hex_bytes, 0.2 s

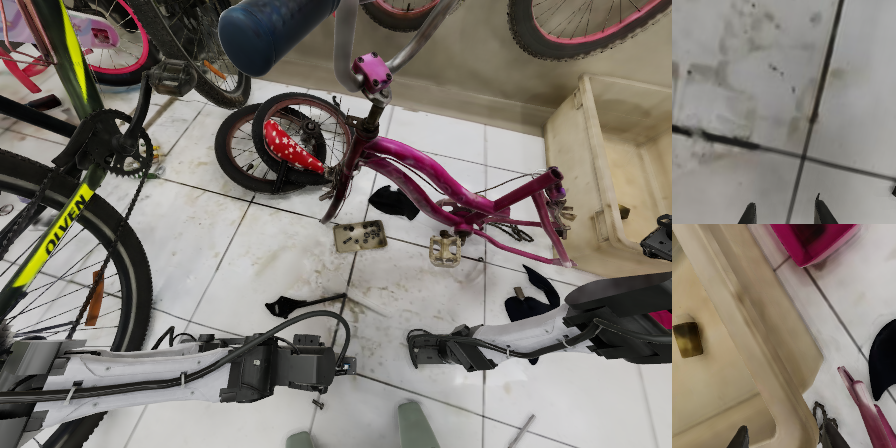R 700 462 162, 48 88 0, -70 39 -60, 37. L -28 642 -63, 41 91 -6, -5 -4 -100, 28. Camera 715, 1 91 42, 100 -1 0

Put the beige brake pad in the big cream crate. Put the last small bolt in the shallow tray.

7DD96B81078F7DE8899677A09638117908708ADB03
